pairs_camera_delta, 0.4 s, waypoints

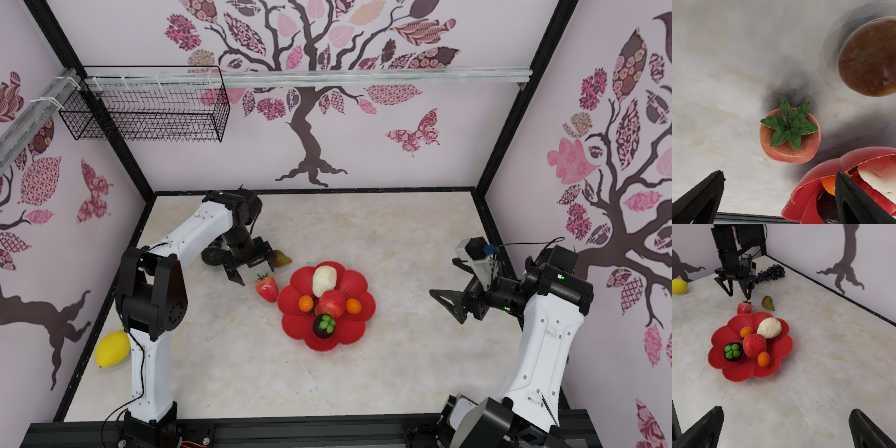R 224 108 707, -70 -16 70, 64 -58 50, 92. L -210 132 930, 17 72 68, 88 -42 22, 78. Camera 888, 0 -64 -77

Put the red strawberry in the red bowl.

R: position x=+0 y=+0 z=+0 rotation rx=-0.1 ry=+0.0 rz=+0.0 grip=+1 | L: position x=+4 y=-3 z=-11 rotation rx=+0.1 ry=+1.0 rz=-2.1 grip=+1
